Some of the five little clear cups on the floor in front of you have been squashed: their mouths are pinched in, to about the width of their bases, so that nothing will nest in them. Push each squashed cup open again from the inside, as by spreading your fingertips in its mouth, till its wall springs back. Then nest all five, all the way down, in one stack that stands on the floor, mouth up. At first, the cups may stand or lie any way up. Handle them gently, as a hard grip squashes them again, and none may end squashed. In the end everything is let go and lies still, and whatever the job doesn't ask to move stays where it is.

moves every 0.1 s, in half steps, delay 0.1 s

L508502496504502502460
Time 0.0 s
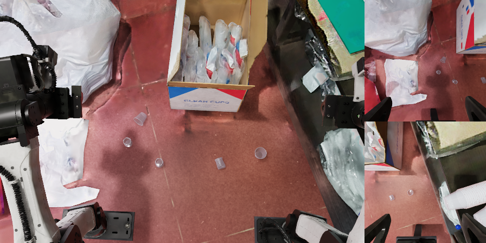C573 R593695316504589546600498494094 L429689323502586551600500496094

L517504489508504504460
L535534488506508504460
L552552489508512504460
L568582491504516502460
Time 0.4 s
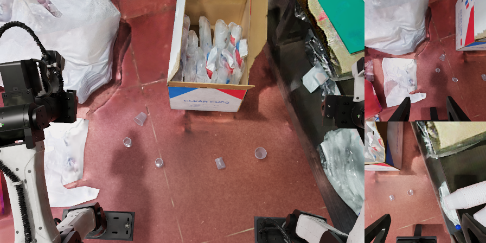C573 R593695316504589546600498494094 L433695321504587549600500492037

L574600494500518502474
L580610498500518502491
L582610500500520502500
L584618504498520502500
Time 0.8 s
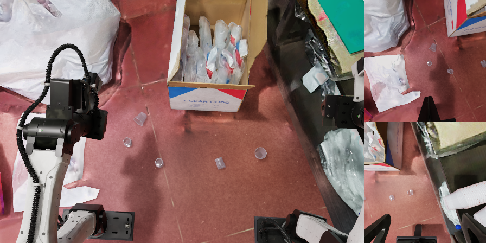C573 R593695316504589546600498494094 L446716317510591540598499478000

L584626508496520502500
L586630508496520502500
L586632508496520502500
L588630506498522502500
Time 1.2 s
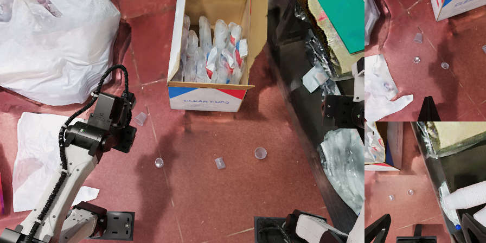C573 R593695316504589546600498494094 L460740313513595529593499463000

L588628508500522502500
L584632506500522502500
L578636502498522504500
L564630501496522504500
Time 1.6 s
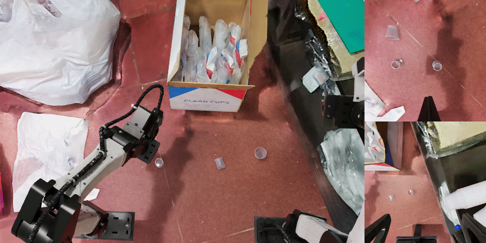C573 R593695316504589546600498494094 L473764309512598519586499449000

L554622499496522506500
L530602495494516506500
L513586487492514508500
L503560490492510508500
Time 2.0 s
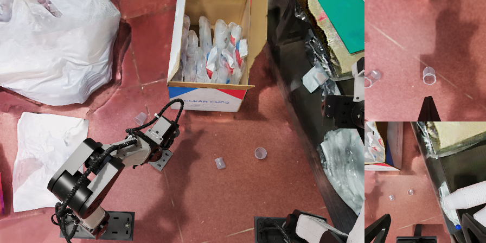C573 R593695316504589546600498494094 L479784306508599510581499441000

L504544492492510508500
L506530494494510506500
L510520500496508504500
L510510505498508502500
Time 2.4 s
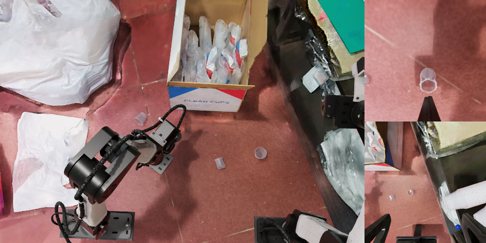C573 R593695316504589546600498494094 L479792304505600505580500439000

L510504505500506502500
L506500504500506502500
L504500502498506502500
hold
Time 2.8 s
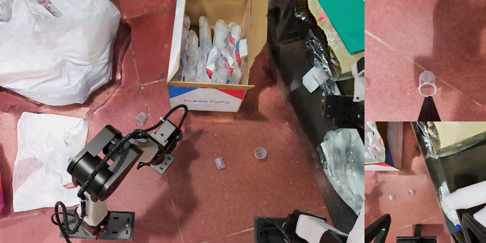C573 R593695316504589546600498494094 L480793305505600506579500439000

L504502502
hold
L500502496
L498500494
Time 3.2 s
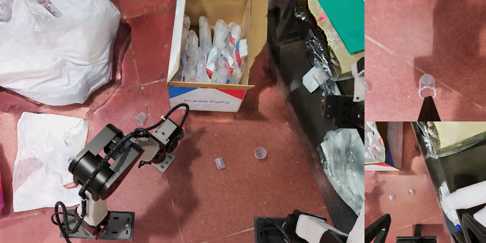C573 R593695316504589546600498494094 L481793306505600506578500438000

L498500494
L496500496
L496500496
L496500496
L490512491494498504500
L485524489492498508500
L485522489492498508500
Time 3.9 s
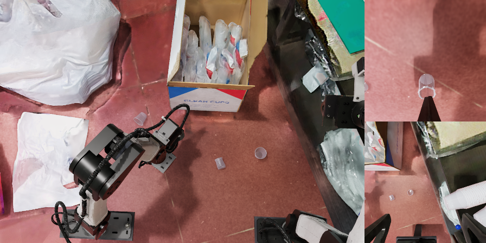C573 R593695316504589546600498494094 L481793305504600505577500437000

L490514493494498506500
L494502498
L494502500
L492502496
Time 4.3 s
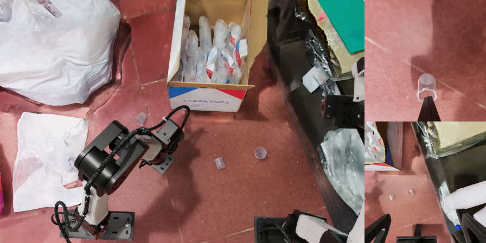C573 R593695316504589546600498494094 L480796304502600503577500437000

L492504494
L485514489494498506500
L481522483492498508500
L485526487492498508500
L492522496494498506500
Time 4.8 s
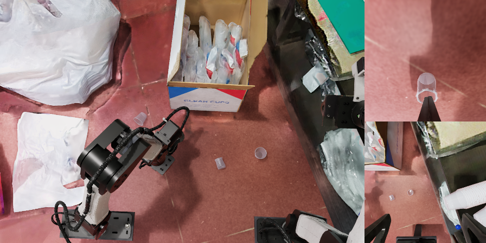C573 R593695316504589546600498494094 L479798303500600500577500437000

L498514502
L498510504
L494506498498498502527
L494506498498498502527
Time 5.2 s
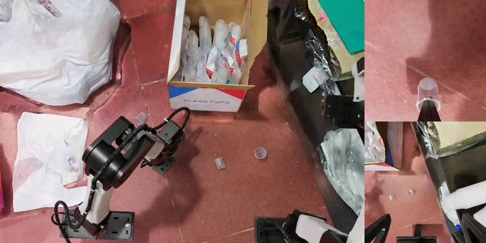C573 R593695316504589546600498494094 L479800303499600499577500437004

L494506498498498502519
L492506496
L494506496
L494506494
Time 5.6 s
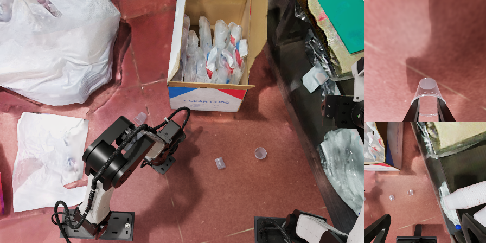C573 R593695316504589546600498494094 L479799303499600499577500437023

L509482514508498496486
L524456531515498489486
L530444539519498485491
L536432546523498481500
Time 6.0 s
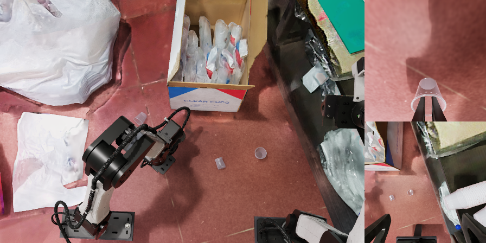C573 R593695316504589546600498494094 L479799304500600499577500437009

L524424533517498487500
L509422514510498494500
L481420523508486496492
L458418540510474494492
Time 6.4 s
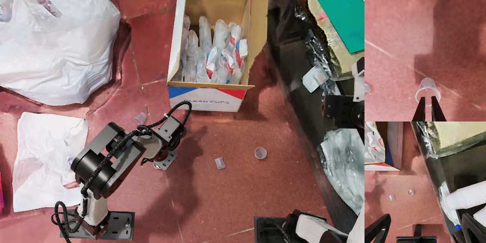C573 R593695316504589546600498494094 L482791307504600505578500437004

L417442566510456494500
L384468578510446496500
L375496568506444498500
L383512556504450498500
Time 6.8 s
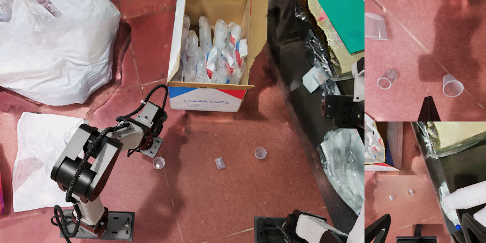C573 R593695316504589546600498494094 L468785317504600509590500457000

L412522540502462500500
L431530531502470500500
L465524528504484500500
L484518533506490498500
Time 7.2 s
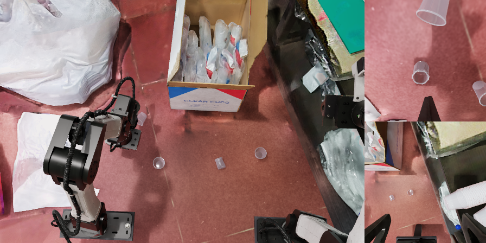C573 R593695316504589546600498494094 L452790319500600503598500478000

L496512534506494498500
L498508536508496498500
L500500532510496498500
L499494528510496498500
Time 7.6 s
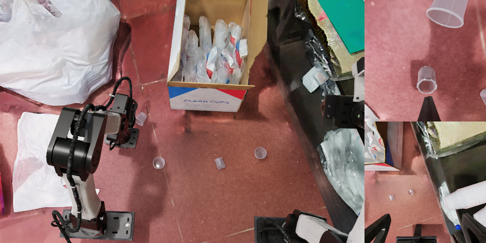C573 R593695316504589546600498494094 L451794321500600501598500480000

L501490526510498498500
L501490526510498498500
L499490524510498498500
L499492524510498498500
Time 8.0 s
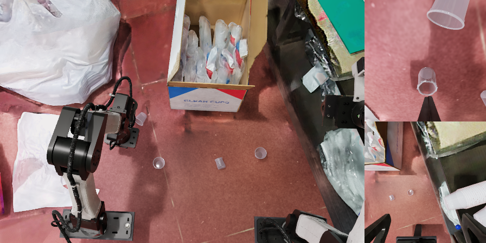C573 R593695316504589546600498494094 L451794321500600502598500480000

L501492522510498498500
L503492520508498498500
L503492514506500498500
L502492510
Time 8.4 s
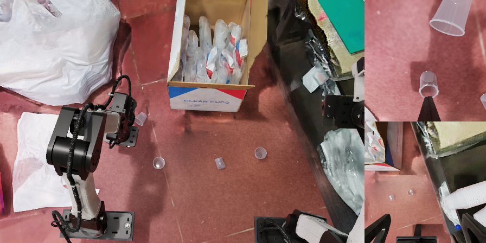C573 R593695316504589546600498494094 L451794323500600504598500481000

L500494504
L502494504
L502494502
L500494502
L500494502
L500496502
L500496502
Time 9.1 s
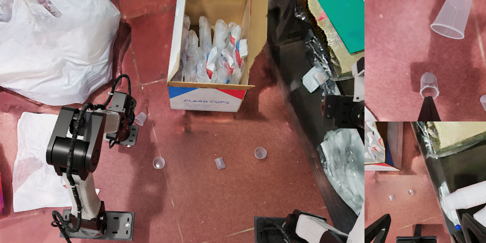C573 R593695316504589546600498494094 L450794324501600505598500481000

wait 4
L502510494496500502500
L502518490494500502500
L502518490494500502500
L503518490494500502500
L503518488492500500500
L503518488492500500500
L501520488492500500500
L501520488492500502500
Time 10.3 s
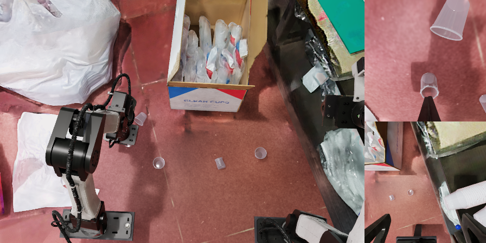C573 R593695316504589546600498494094 L451793324501600506598500481000

L501528480488500503500
L499532476486500503500
L499528484490500502500
L502522494492500502500
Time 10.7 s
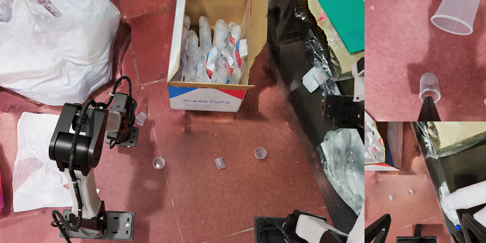C573 R593695316504589546600498494094 L450797322500600501598500481000

L502516500
L502512502
L502508496496500500527
L502508494496500500527
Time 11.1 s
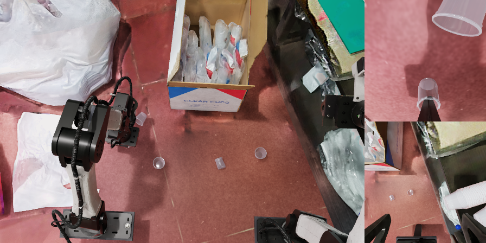C573 R593695316504589546600498494094 L450799323500600499598500481004

L502508492496500500519
L500508490
L499508488
L499508488
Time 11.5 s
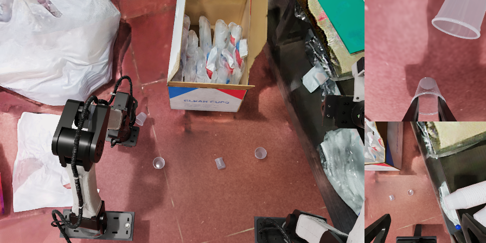C573 R593695316504589546600498494094 L450799323500600499598500481024

L504484510506500500485
L508458532518500497485
L510446540522500495491
L512436547526500495500
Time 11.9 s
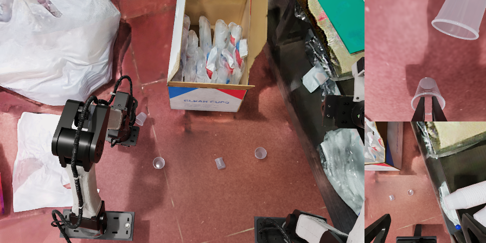C573 R593695316504589546600498494094 L451798324500600501598500481010

L510450536520500497540
L505468520512500497540
L502502494498500500527
L497524476490500502506
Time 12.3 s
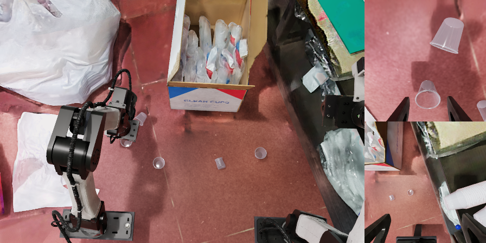C573 R593695316504589546600498494094 L451793329501600509598500481050

L496536466484500503500
L494548456480500503500
L494536464484500503500
L497522476490500502500
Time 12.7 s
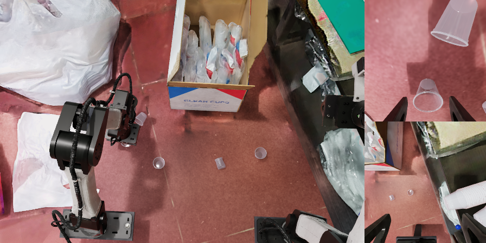C573 R593695316504589546600498494094 L451797325500600502598500481053

L499510486496500500481
L499508488496500500481
L499508488496500500489
L499508488
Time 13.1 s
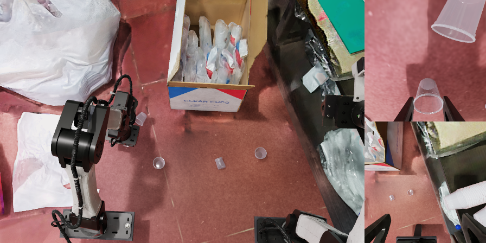C573 R593695316504589546600498494094 L451798324500600501598500481037

L499508488
L499508488
L499480488
L499454488
L517424481504514500500
L537394478510528498500
L580394458516542495500
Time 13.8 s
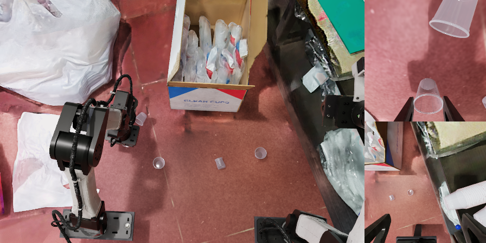C573 R593695316504589546600498494094 L452794324500600502598500479037

L607414429512552495500
L612450410508552498500
L604468413506546498500
L573494428502534500500
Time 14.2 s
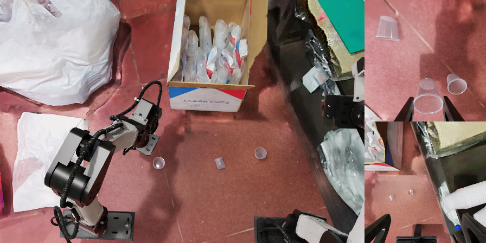C573 R593695316504589546600498494094 L470782315505599511587501451037

L553510439498526500500
L526518461496514502500
L511524477494504504500
L502524490494500504500
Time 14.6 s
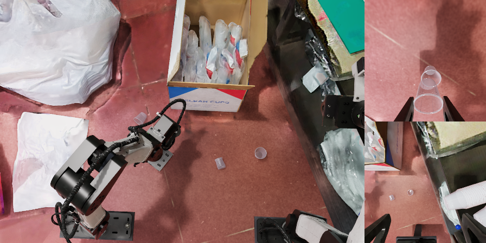C573 R593695316504589546600498494094 L479784306505600507578500438037

L504520496494498504500
L508506504
L512498509
L513492511
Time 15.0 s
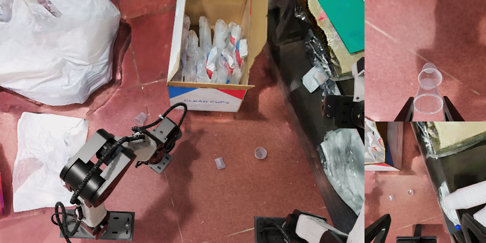C573 R593695316504589546600498494094 L478788304502600503578500437037

L512492509
L510492509
L510492509
L508492508
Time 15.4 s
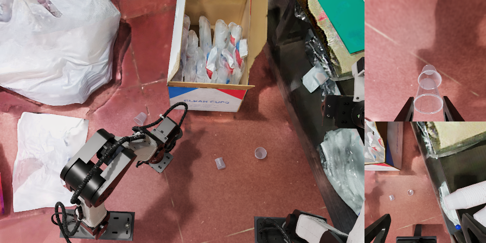C573 R593695316504589546600498494094 L479788304502600503578500438037

L506494506
L504496502
L502496504
L502496504
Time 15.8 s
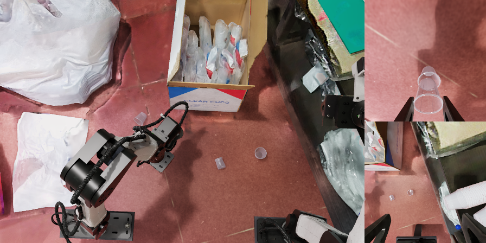C573 R593695316504589546600498494094 L479787305503600504578500438037

L502496504
L500496502
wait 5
L504500502
L508502502500504500500
L508502502
L506502502
L504504500
L502506498
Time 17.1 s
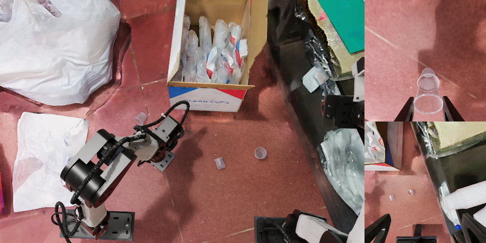C573 R593695316504589546600498494094 L480787305503600505578500438036

L502506498
L500508496
L500508496
L498508496
L494516490494500504500
L489522485492500506500
L494532490490500508500
L500540498488500509500
L502542502488500509500
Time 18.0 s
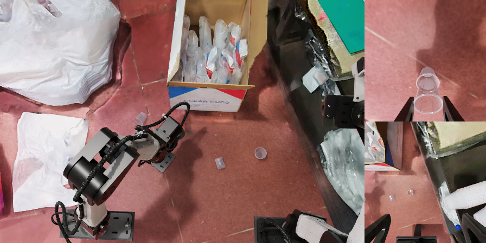C573 R593695316504589546600498494094 L480789305502600502578500437036

L500538500490500508500
L496532496492500506500
L494526492492500506500
L494520492494500504528
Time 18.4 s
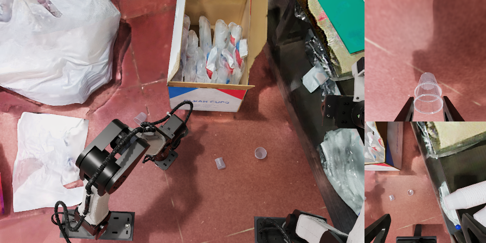C573 R593695316504589546600498494094 L481794306499600500578500437036

L494516492494500504528
L494512490494500504516
L492512490494500504500
L491512488494500504500
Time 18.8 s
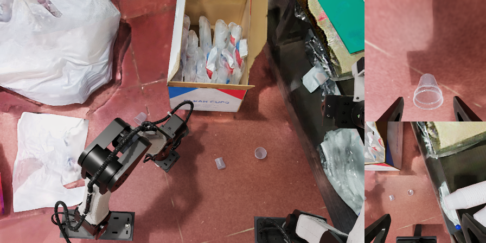C573 R593695316504589546600498494094 L482794307499600500578500437063

L489514487494500504500
L496480494498500502500
L502446502502500498500
L491412528517502487500
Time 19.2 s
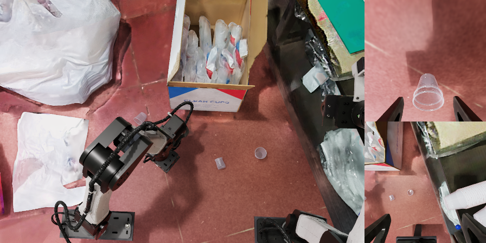C573 R593695316504589546600498494094 L481795306498600498578500437063

L481384557533502476500
L475384605566504453491
L467404638591502435491
L460440630599504433494
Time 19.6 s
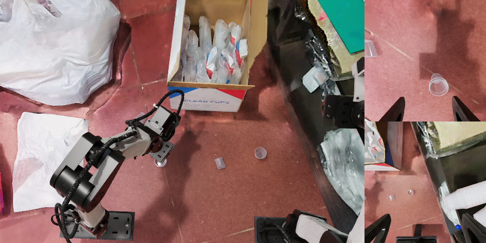C573 R593695316504589546600498494094 L478780316512598518579502439058

L470448624603508433500
L476444613599510439500
L475438609597510445500
L464470586580506456500
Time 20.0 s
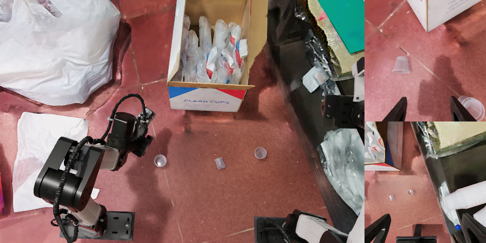C573 R593695316504589546600498494094 L467782327532580550583501444055

L457492566564502467500
L463506556547502478500
L475506555537502484500
L497492560534506490500
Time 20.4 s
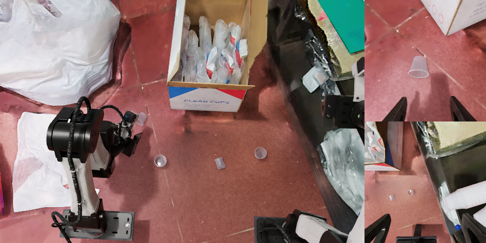C573 R593695316504589546600498494094 L457792331538568562586498450055

L509490558530506493500
L514488541522506495500
L515490529518506495500
L511486521514506495500
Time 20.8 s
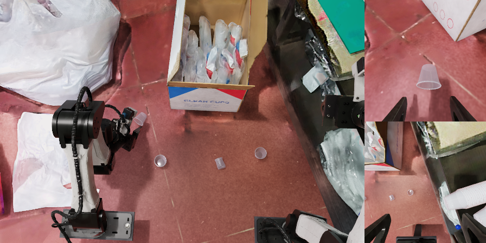C573 R593695316504589546600498494094 L456795338539563567586500450055

L511482515514506495500
L511478511512506495500
L510478509512506495500
L510478507512506495500
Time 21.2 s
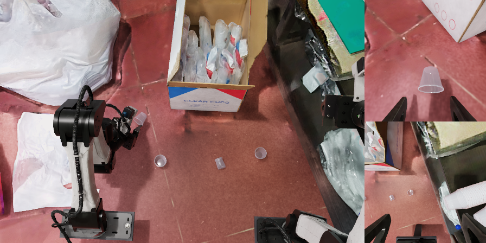C573 R593695316504589546600498494094 L457796339539562568586500450055

L510478507512506495500
L508482506510504496500
L506488504506504498500
L504494500
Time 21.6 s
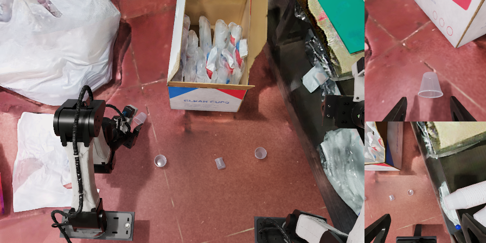C573 R593695316504589546600498494094 L458794340542558570585501448055

hold
hold
hold
hold
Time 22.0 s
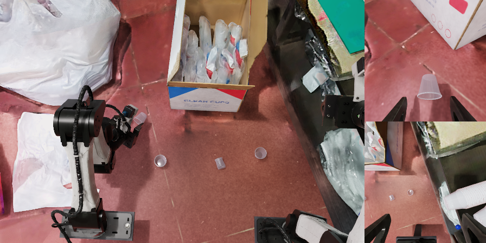C573 R593695316504589546600498494094 L458793340543557570585501447055

hold
L502510502
L506520508502500500500
L508534510
L511540515
L507532524502498500500
L505524526
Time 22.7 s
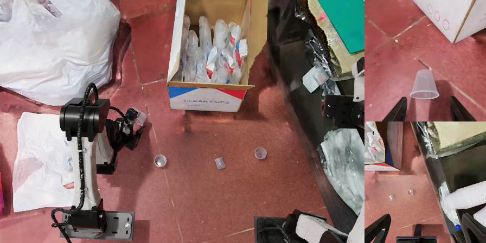C573 R593695316504589546600498494094 L460799340544559568584500445055

L501516522
L499512516
L497508512
L495506512
